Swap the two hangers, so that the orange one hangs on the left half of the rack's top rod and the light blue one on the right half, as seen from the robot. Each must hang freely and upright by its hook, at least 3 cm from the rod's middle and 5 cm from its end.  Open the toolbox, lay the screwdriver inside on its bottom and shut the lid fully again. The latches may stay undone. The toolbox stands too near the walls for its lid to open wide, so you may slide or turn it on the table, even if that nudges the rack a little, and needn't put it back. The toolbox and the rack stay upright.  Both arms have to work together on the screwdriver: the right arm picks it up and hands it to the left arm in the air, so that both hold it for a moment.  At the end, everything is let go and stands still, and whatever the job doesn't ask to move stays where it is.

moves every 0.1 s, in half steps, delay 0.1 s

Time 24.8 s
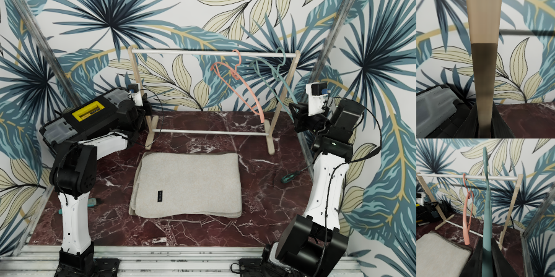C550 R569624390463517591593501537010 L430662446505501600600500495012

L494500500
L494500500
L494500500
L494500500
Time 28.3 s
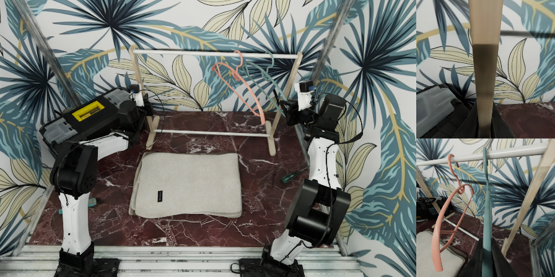C550 R568637408454518587589502546010 L432662445505501600600499495012

hold
hold
hold
hold
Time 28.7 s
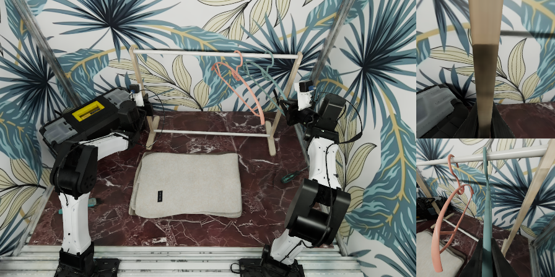C550 R568637408455518587589501546010 L432662445505501600600499495012

hold
R501500499500500500540 L497500500500498500540
R503500497500500500540 L497500497500498500540
R505500491500500500536 L495498490500498508534
R508500486499500501508 L489488485505498518507
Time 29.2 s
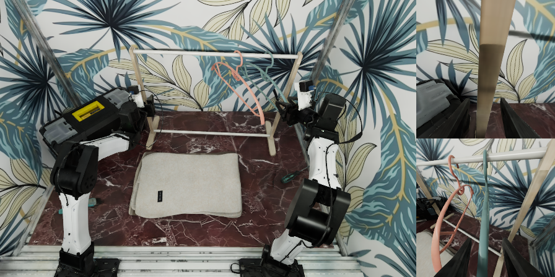C550 R568636408455517587589500546052 L433665444506503600599490494053

R520496461 L484484458505496521500
R530486438 L483474433508494521500
R534476425 L484462428512494519500
R513460412 L479474443515480519500
